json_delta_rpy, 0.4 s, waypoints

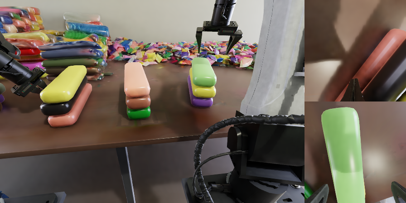R 395 -319 176, 22 -7 -97, -38 -92 -2, 93. L 357 277 45, 30 -42 -86, 63 -58 51, 1. Camera -103 -40 265, 86 -8 -51, -10 -99 -1

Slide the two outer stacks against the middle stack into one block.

{"right": {"position": {"x": -4.5, "y": -5.0, "z": -4.1}, "rotation": {"roll": 9.9, "pitch": 1.7, "yaw": -42.1}, "grip": 1.00}, "left": {"position": {"x": -6.4, "y": -1.8, "z": -16.1}, "rotation": {"roll": -1.4, "pitch": 24.9, "yaw": 33.9}, "grip": 0.46}}
